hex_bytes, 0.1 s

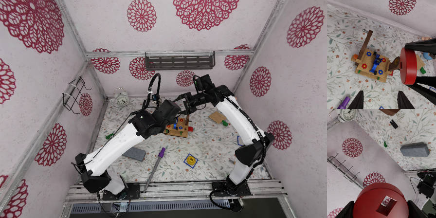R 64 545 469, -79 60 14, 34 62 -71, 60. L 9 534 411, 19 63 75, 93 -37 8, 41. Camera 891, -1 77 64, 100 1 0

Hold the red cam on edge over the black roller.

8058028017FC7F97FBD0480582A7FE7FB828805967
